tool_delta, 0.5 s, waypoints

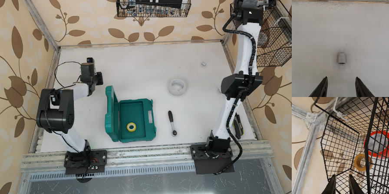R 453 518 755, 47 42 78, 30 76 -58, 20. L -284 837 603, -7 66 75, 99 0 10, 44. Camera 917, 0 87 49, 100 0 0

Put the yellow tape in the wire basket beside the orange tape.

R504467467517507495499 L500500500500500500501
